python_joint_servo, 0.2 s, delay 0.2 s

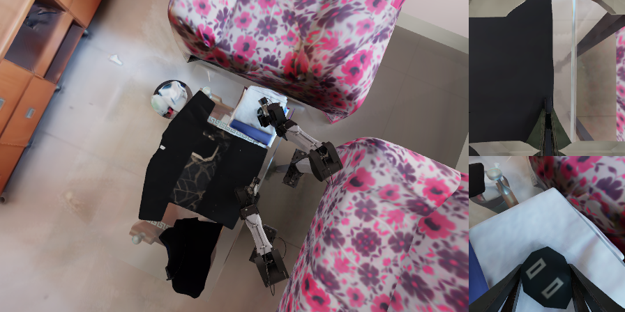R joints -35 84 37 -4 0 0, 294 -430 68, 52 -35 -78, -56 -83 0, 65. L joints -44 94 42 -22 18 43, 185 -20 20, -1 -42 -91, -100 -1 1, 9. Camera 307 -74 1174, 3 -7 -100, -91 -41 0
right.servo_j([-0.606, 1.468, 0.647, -0.069, -0.001, -0.001])
right.gripper.move(0.065)
left.servo_j([-0.765, 1.634, 0.740, -0.376, 0.311, 0.750])
left.gripper.move(0.009)

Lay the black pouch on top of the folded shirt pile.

right.servo_j([-0.611, 1.468, 0.642, -0.063, -0.004, -0.007])
right.gripper.move(0.088)
left.servo_j([-0.767, 1.633, 0.741, -0.380, 0.302, 0.754])
left.gripper.move(0.040)
